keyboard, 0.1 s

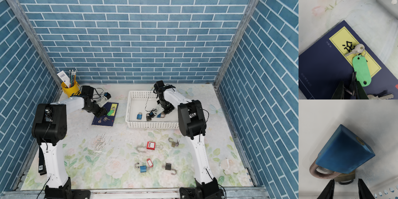R 123 849 626, 17 96 24, -52 -12 85, 42. L -271 842 602, 38 86 34, 71 -4 -70, 19. Camera 868, 1 77 64, 100 -1 0

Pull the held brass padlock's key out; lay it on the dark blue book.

L> z14
